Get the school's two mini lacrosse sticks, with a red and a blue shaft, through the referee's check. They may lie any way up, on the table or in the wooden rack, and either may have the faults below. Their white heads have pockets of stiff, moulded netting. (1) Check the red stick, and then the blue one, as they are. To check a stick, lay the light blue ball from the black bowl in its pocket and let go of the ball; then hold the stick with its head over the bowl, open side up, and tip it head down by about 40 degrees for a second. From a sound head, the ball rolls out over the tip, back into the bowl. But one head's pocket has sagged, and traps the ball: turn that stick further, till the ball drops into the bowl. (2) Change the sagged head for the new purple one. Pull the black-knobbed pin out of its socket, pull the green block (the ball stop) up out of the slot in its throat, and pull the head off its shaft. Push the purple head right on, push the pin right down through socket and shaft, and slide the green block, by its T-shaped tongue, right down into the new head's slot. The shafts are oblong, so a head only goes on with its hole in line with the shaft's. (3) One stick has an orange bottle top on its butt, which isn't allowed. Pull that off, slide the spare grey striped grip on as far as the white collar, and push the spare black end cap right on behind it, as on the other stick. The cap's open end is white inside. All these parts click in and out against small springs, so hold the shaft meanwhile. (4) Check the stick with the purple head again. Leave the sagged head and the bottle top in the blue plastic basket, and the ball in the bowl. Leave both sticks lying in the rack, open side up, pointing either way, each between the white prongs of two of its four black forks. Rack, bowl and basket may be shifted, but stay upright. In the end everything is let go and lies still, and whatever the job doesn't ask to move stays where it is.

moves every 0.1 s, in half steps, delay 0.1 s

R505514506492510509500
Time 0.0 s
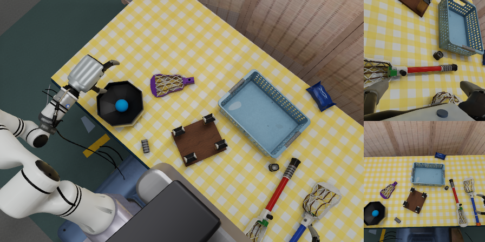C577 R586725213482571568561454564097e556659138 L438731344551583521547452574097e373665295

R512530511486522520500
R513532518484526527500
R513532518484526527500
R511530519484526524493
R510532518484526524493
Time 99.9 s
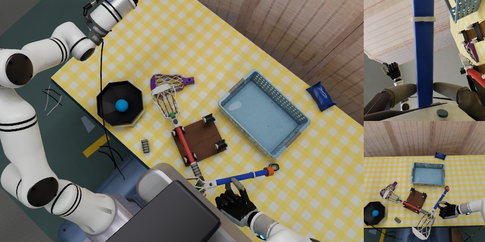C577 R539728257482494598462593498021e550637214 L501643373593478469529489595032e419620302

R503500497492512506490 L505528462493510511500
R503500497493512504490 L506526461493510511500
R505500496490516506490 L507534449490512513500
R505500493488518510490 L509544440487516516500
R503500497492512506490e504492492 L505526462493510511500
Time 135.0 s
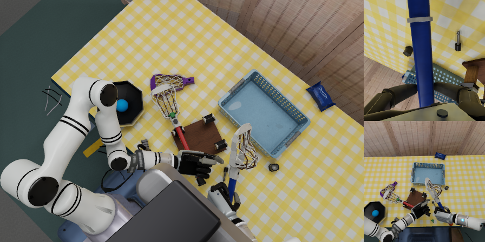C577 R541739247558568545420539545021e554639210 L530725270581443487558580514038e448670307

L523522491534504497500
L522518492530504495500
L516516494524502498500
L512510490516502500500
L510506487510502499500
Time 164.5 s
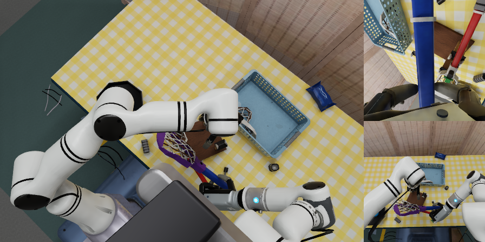C577 R527720256497567574427550452021e538632223 L520711283467566433535575556038e468630283

R533480443509500511490 L544490484494480487500
R533480443509500511490 L550490484493478485500
R533476440512498514490 L558488482490472482500
R525484458508498509490 L541492486492482488500
R521488466505500506490e530504464 L541490486492480488500
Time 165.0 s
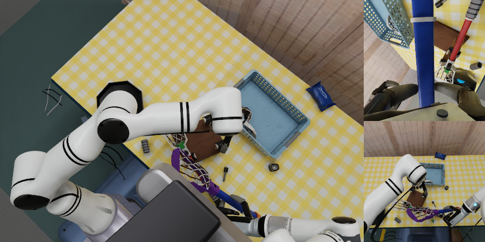C577 R535715242489559580424547455021e548633214 L532708279491564424532574559038e469631281

R521484463509498508490e533506459 L552488484491470484500
R516488473507500505490 L560484484489468481500
R505496490 L558486485487470482500
L556484486487470482500
L555484487486468483500
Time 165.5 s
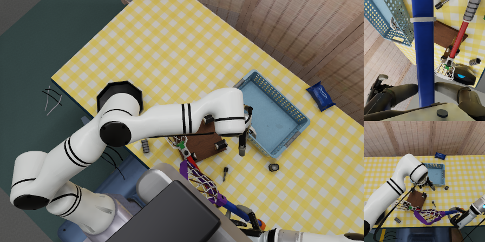C577 R538713236486555582422546457021e553634209 L546705277521557421526575561038e470632280

L552482490486470483500
L550484491484468485500
L547484494484468485500
L546484495483470486500
Re508498488 L543484498483470486500
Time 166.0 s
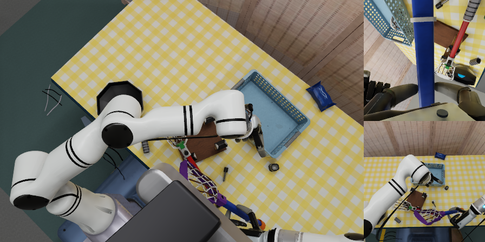C577 R538713236486555583422546457021e553634208 L558701276552542425518580557038e471633279

Re507498486 L543484498481468484500
L538486499480470486500
L538486507481470487500
L536488509481470487500
L534490506478470487500
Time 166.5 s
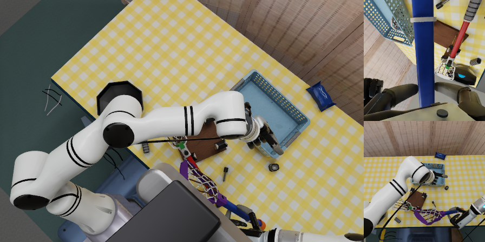C577 R538713236487554583422546457021e554634207 L569697277576522439513587548038e471634280

L531492508477470488500
L529494512477470488500
L527496514477472488500
L524498513475472489500
L523500515474472491496
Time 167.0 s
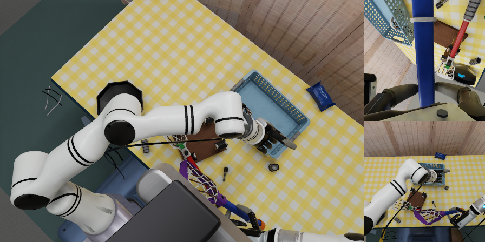C577 R538713236486554583422546457021e554633207 L576695280592503460511594533038e471635281

Re507500489 L522502513474472491500
Re507500489 L520502517473472489500
L519504516473472489500
L511506509485484495500
L508506506486488496500
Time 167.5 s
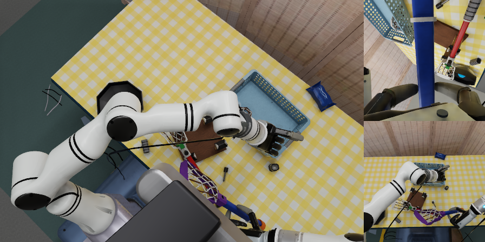C577 R538713236487554583422546457021e554633206 L581695283598489484513598514038e471638283

L508506512480482496500
L508506512480482496500
L506508508483486496500
L505510509483486496500
L505510509480484496500
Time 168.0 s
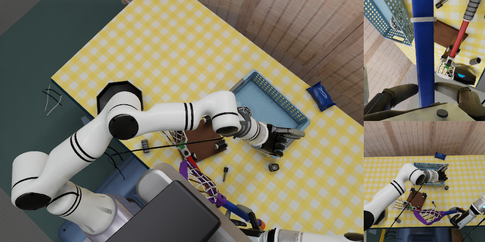C577 R538713236486554583422546457021e554633206 L583696286599485499515599502038e471640284

L504508507485488497500
L503504503493496498500
hold
hold
hold
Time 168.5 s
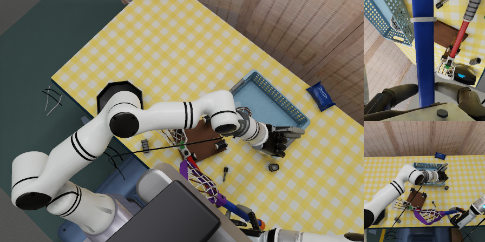C577 R538713236486554583422546457021e555633206 L583698287598483507517598496038e471642286

L502508509485488497500
L503516516473478496500
L503524516469476495500
L502524514469478495500
L499526514468478496500
L497526515466476497500
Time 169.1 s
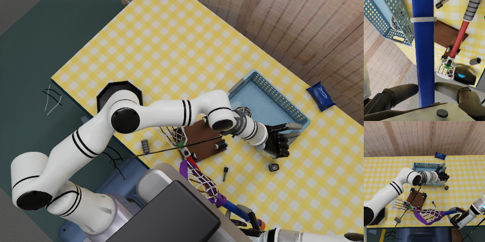C577 R538713236486554583422546457021e555633206 L584702291595484528523594477038e470645288

L496530511467476499500
L496532511467478499500
L494534508466480500500
L491536511466478500500
L491536511466478500500
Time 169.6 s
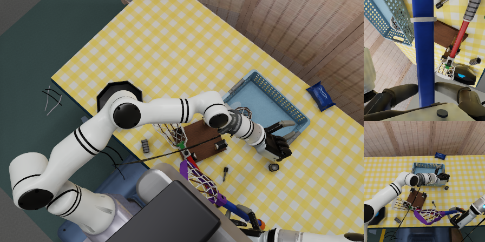C577 R538713236486554583422546457021e555633206 L583710294586495550531584456038e469651291

L490538506466480500500
L488538505464480501500
Re505500490 L485538504464478501500
Re507500489 L484538500464478504500
L483538499464480504500
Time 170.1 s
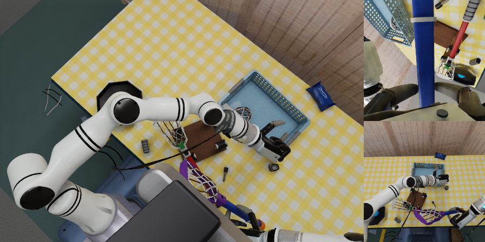C577 R538713236486555583422546457021e555633205 L580719295575514564540568439038e467658294

L483538496466480503500
L480540496465480506500
L479540491465480506500
L479538491465480506500
L480538488465480506500
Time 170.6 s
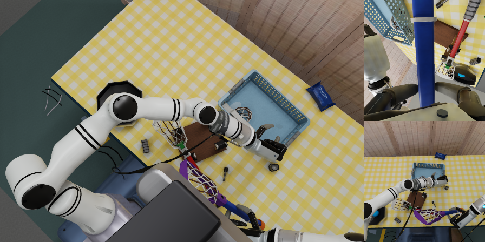C577 R538713236486554583422546457021e555633204 L575728294562538569549549428038e464663297

L478538487465480506500
L476536484467478507500
L476536484465478509500
L476534481467480507500
L476534481467478507500
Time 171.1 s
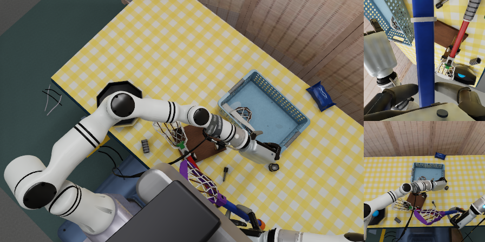C577 R538713236486554583422546457021e555633204 L570737290546562564561530427038e461668299

L475532477468478509500
L475530477468478509500
L472530476468478509500
L471530475468478509500
L472528474468476509500
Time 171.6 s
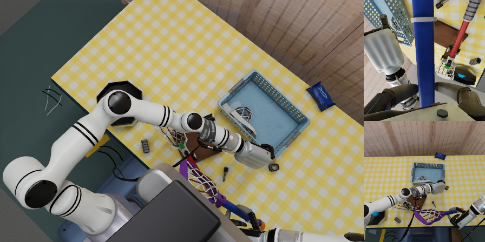C577 R538713236486554583422546457021e555633204 L563745284530581550573515433038e458672301

Re505500490 L471528472468476509500
Re507500489 L468528472468476509500
L470528473468474509500
L470528473471472509500
L468526472471472509500
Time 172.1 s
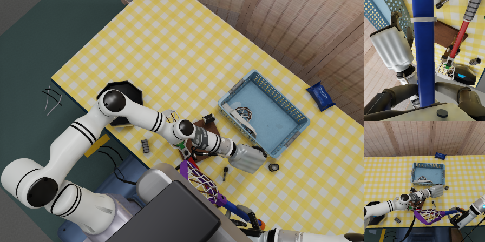C577 R538713236486555583422546457021e556633203 L556752277514594531585504448038e453678302

L467526470471472509500
L465528472471472509500
L467530473472474508500e478532495
L471528478477478507500e482526494
L477522488488486505500
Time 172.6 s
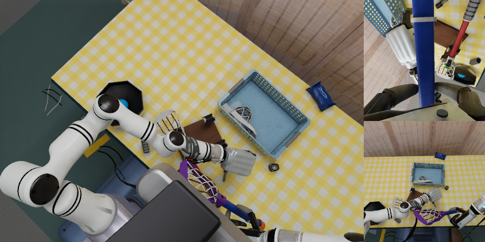C577 R538713236486554583422546457021e556632203 L548759270502600507595500469038e447687301

L482522489490490503500
L489518493496494501500
L492518496498498501500
L493514498498498501500
L493514498497498500500
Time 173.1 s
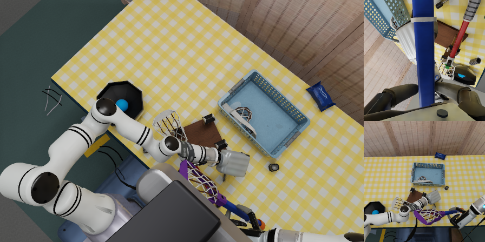C577 R538713236486554583422546457021e556632203 L544763268499600501597501475038e444693300

L493514495
L495514497497498500500
L496508498
hold
hold
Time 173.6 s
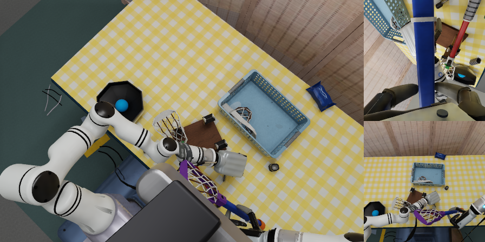C577 R538713236486555583422546457021e556632203 L543766267499600499597501477038e442696298

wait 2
L502516499501500502500
L502530499
L500526497
L500520497
L501518502
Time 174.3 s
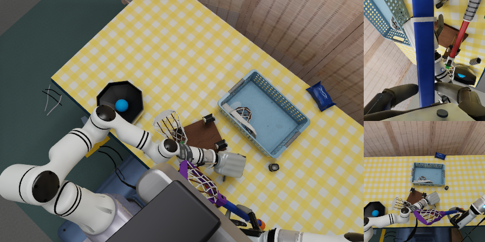C577 R538713236486555583422546457021e556632203 L543771267498600500597502477038e442698296

L500518500
L500516500
L499510498e506498498
L500510500500498503500e507496499
L501514504507502502500
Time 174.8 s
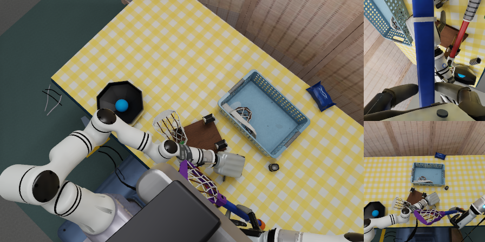C577 R538713236486555583422546457021e556632203 L543774267498600498597502478038e442700294

L500514500
L500508497500500500463
L500502500500500500463
L500500500500500500490
L500500500500500500490
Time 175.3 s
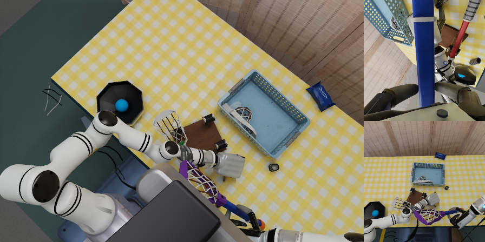C577 R538713236486555583422546457021e556632203 L543777267497600500597503478014e443701293

L500500500500500500490
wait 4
R499518514495500494490 L495470497494498500490
R496536527490500488490 L489442493490496498490
R493526522494500492490 L491458502493496498490
R493530522492500491490 L489476493483490499490
R494544526487502485490 L486476480471484496490
R492544533489500483490 L487470472465484493490
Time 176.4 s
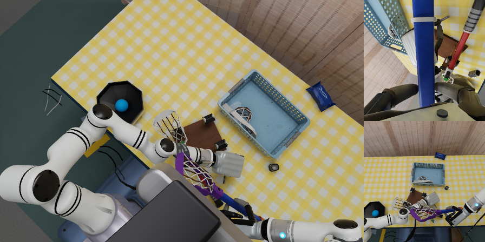C577 R537720241492562578426549454021e553633208 L541767264500599489598498482014e439699297

R492538528490500488490 L484476469462482493490
R496522517495500494490 L483474465462484495490
R498508507 L482474463463484497490e463520490
L478470458462486498490
L472474458466490500490
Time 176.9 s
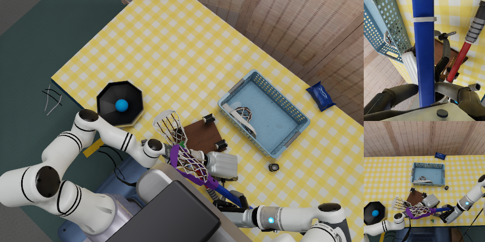C577 R536726245497566575429551452021e550634213 L537760256508590457600491499014e428705294

L472472455460488502490
L470470452460488505490
L467470455461490507490
L467470458461490507490
L467472465462490508490
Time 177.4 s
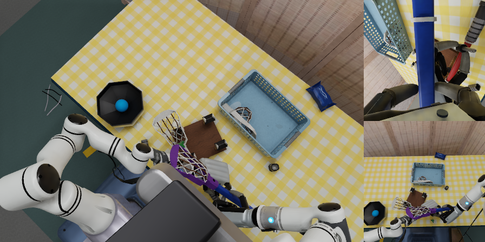C577 R536726245497566575429551452021e550634213 L530752244511571430599495511014e419708292

L467474468462490511490e475492508
L467474470463492513490e479488512
L465478474468494512490
L466474476463492513490
L466478479463492515490
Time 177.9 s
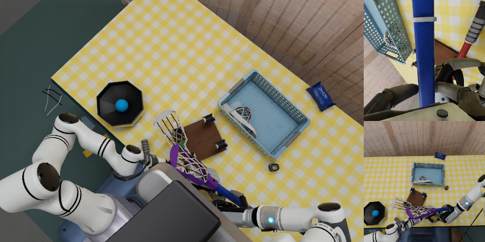C577 R536726245497566575429551452021e549634213 L522744236512545412598509518014e413707292

L469480485465492517490
L468482490466490518490
L471486496466490518490
L472488501466490518490e485474523
L474490506467490520490e488468529
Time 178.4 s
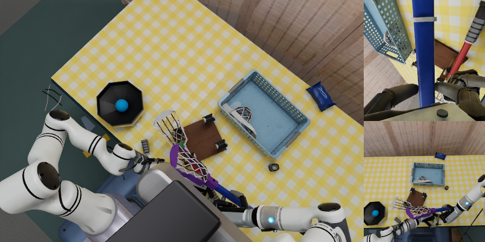C577 R536726245497566575429551452021e549634213 L515739234516516403593530520014e407704294

L472492508471494519490
L475490511467492520490
L478492514468490522490
L479492518468490522490
L479494518468490522490
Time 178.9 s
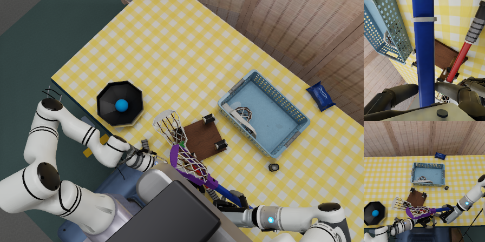C577 R536726245497566575429551452021e549634213 L509737237524492403584552516014e405696301

L481494521470490523490
L483494523470492523490
L487490524468492522490
L489486525468490522490
L496490514482494513490
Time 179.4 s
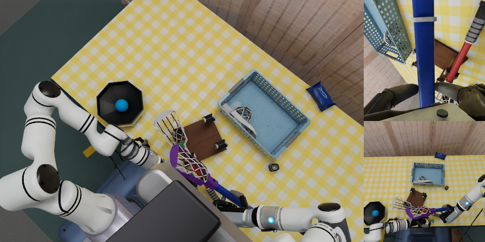C577 R536726245497566575429551452021e549634213 L505734242536470412571570506014e407684309

L506490508495498504490
L512488505
L512486505498500501490
L511490504
L510490502498500504490
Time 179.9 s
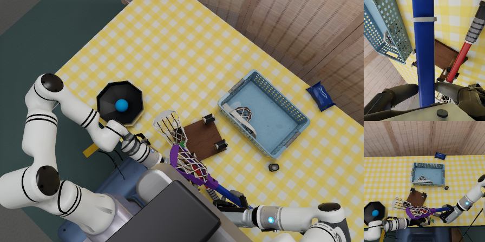C577 R536726245497566575429551452021e549634213 L507731244539467414568573503014e411677312

L510490505
L510490505
L508492504
L504496502
hold
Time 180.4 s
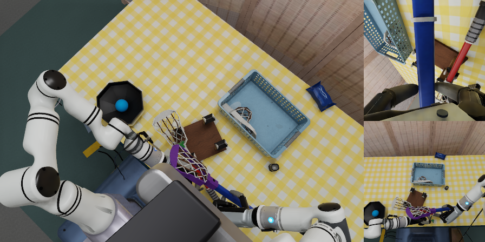C577 R536726245497566575429551452021e549634213 L509729245540467414567574502014e414674313

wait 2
L504496505496498501490
L508492506494496502490
L509492508495496504490
L509490508495498504490
L508490506
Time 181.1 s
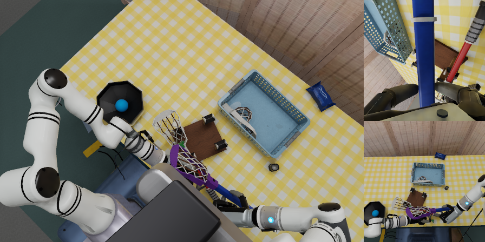C577 R536726245497566575429551452021e549634213 L510728246543465417565576501014e415672314

L508492506
L508494506
L508494506
L512490508
L518486511
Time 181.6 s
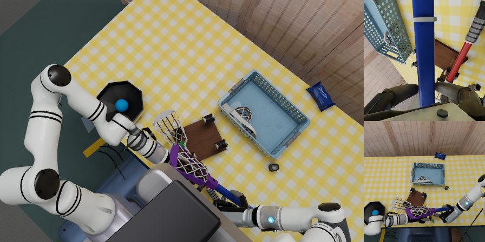C577 R536726246497566575429552452021e549634213 L512726247543464417565576500014e420667315

L520482514
L519484513
L519484513
L519484513
L511492509
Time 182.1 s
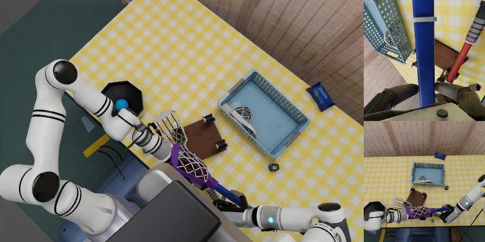C577 R536726246497566575429551452021e549634213 L517721250543464417565576500014e426660315

L503498503
hold
hold
L501500502500498500525
L501500502500498500525
L501500502500500500516
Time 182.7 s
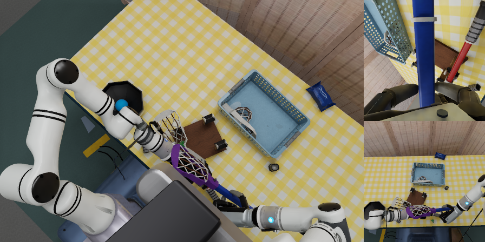C577 R536726245497566575429551452021e549634213 L518721251543464417565576501021e427658315

L499502498500500500505
hold
hold
hold
R508500501497514500490 L479516510502504496500
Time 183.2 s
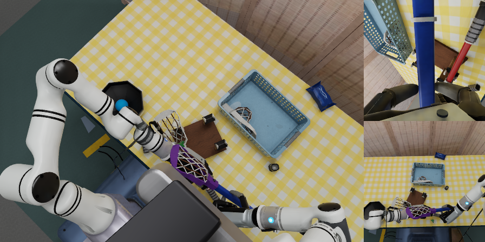C577 R536726245497566575429551452021e550633213 L518721251543464417565576501028e427659315

R516500500493528501490 L459532519505506493500
R523500499492536499490 L462532508511514482500
R523500499493536498490 L479514491515518474500
R523498499493536498490 L491502477514522470500
R523498499493536498490 L496500477515520471500
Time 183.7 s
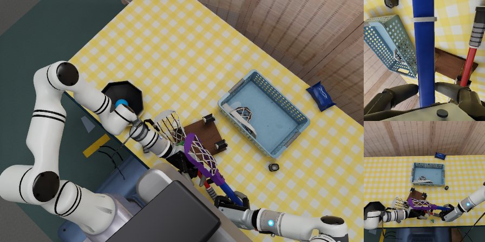C577 R540727245515571569419548468021e550630210 L512726252529467410575566499028e426663315

R523498499493536498490 L496500477517522470500
R523498499493536498490 L496498477515522471500
R523498499493536498490 L496500477517522470500
R523500499493536498490 L496502477517520470500e505530493
R523500499493536498490 L497504481517520470500
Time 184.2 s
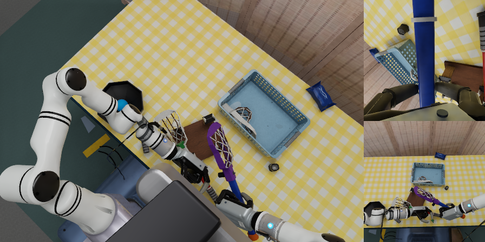C577 R544726245535575555412547491021e548624206 L511726246503477403589545492028e428669314

R523498499493536498490 L496504483517520470500
R523498499493536498490 L497506484519520470500
R523498499493536501490 L496504483519520470500
R516498500497522500490 L496506485519520470500
R508498501499506498490 L497508487518520472500
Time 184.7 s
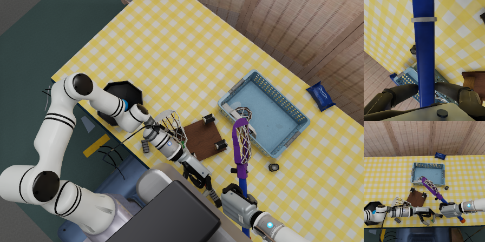C577 R549726244549579537413547515021e546619204 L509728242482495402595523481028e431674312

L498510488519520470500
L497512490521520472500
L497512490521520472500
L496514493521520472500e509518492
L498514494521520472500e509518492
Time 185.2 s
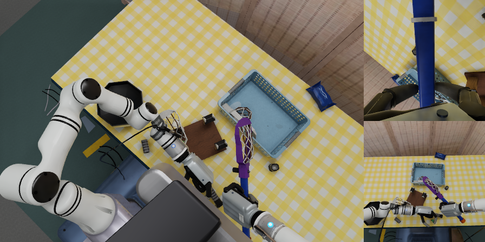C577 R549726244550579536414548516021e546619204 L508731239467519408594504467029e435677310

L497516497521518472500
L499518498521518472500
L497518497521520472500
L499518498522520473500
L499518498522520473500
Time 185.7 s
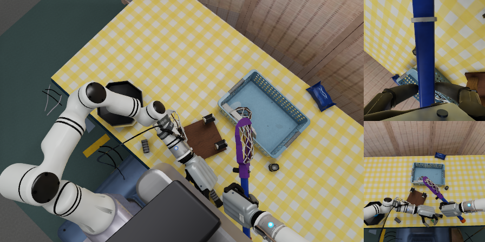C577 R550726244550579536414548516021e546619204 L508736239460545420587489451029e439680308

L500520500522518473500
L501520502522520473500
L503520503522520473500
L504520502522520473500
L503522500522520473500
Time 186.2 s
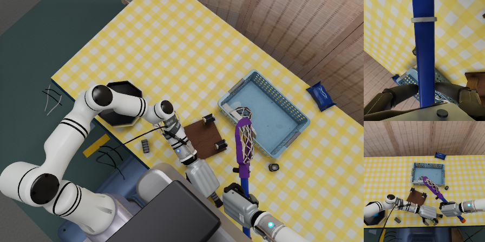C577 R550726244550579536414548516021e546619204 L508741239462569439573482434029e443680307

L503520500521520475500
L504520502521520475500
L505520503522520473500
L505518503522522473500
L507518502522522476500
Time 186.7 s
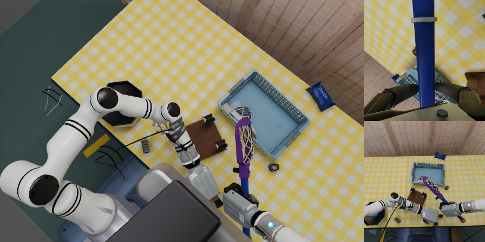C577 R550726244550579536414548516021e546619204 L509747240472587460555481419029e447679305

L508518501522522476500
L508518501521522475500
L510516502521522475500
L511516501521522475500
L513514500521522475500
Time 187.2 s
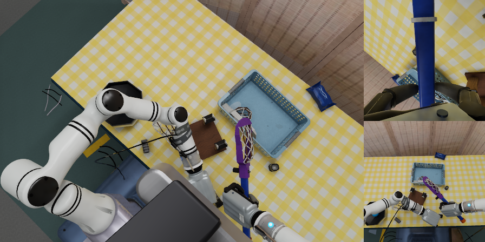C577 R550726244550579536414548516021e546619204 L510751241487597482534487407029e452678303

L514514498522522476500
L514516498522524476500
L517518501521524475500e511502491
L513520500514514483500e505514490
L507520499506506492500
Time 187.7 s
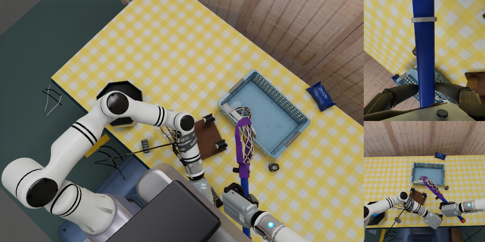C577 R550726244550579536414548516021e546619204 L514756240506600500514499401029e455677301

L506518500
L503516500503502497500
L503514497
L504516499502502496500
L503516500
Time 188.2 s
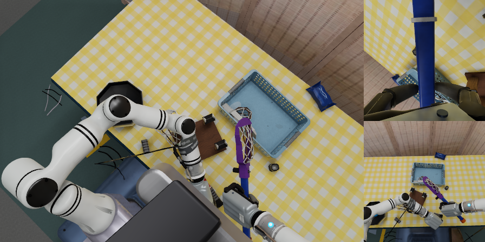C577 R550726244550579536414548516021e546619204 L515760240509600503511502401029e456679299

L500510500502502499500
hold
hold
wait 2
L505516503499504498500
L511528504498506494500
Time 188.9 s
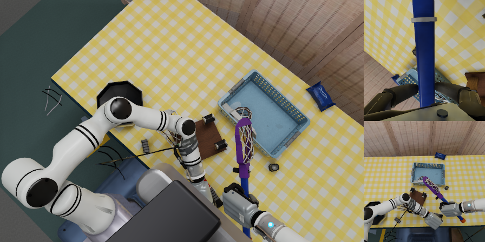C577 R550726244550579536414548516021e546619204 L515762240511599503510502401029e457681298

L508522501
L505518496
L506518500
L504516499
L504512499
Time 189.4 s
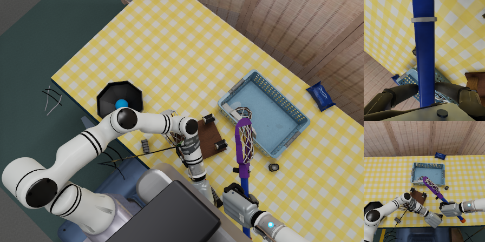C577 R550726244550579536414548516021e546619204 L517768241513599502508501400029e459686293

L503506497497502500500
L503508497
L503510497
L503512497
L503506497499498498468
